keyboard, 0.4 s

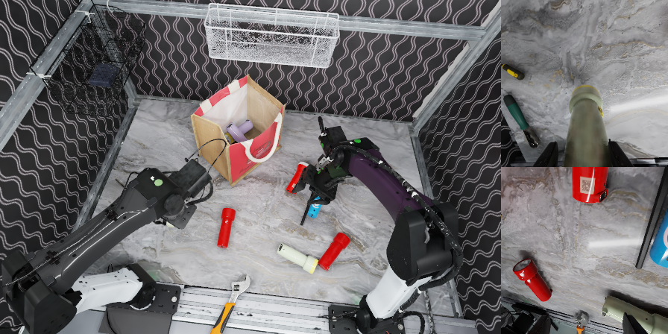R 173 758 376, -44 90 -4, 83 39 -40, 57. L -189 716 304, -20 94 30, 86 31 -41, 40. Camera 884, 2 85 53, 100 -2 0

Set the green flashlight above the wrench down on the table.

R> d39 f13 w15 i3 e2 l5 L> a41 f4 w13 k4 q14 l7 x28
